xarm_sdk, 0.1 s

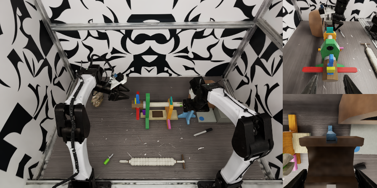R 374 -224 125, 24 -1 -97, 2 -100 1, 80. L 402 135 237, 1 -90 -43, -100 -1 0, 43. Camera -126 59 882, 63 0 -78, 0 -100 0
right.set_servo_cartesian([374.2, -223.6, 125.0, 179.4, -13.7, 1.2])
right.set_gripper_position(756)
left.set_servo_cartesian([401.8, 134.8, 236.6, -179.8, -64.8, -89.6])
left.set_gripper_position(404)

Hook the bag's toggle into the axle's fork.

right.set_servo_cartesian([363.1, -223.8, 165.8, 179.5, -14.2, 1.2])
right.set_gripper_position(755)
left.set_servo_cartesian([401.7, 134.8, 236.7, -179.8, -64.8, -89.5])
left.set_gripper_position(411)
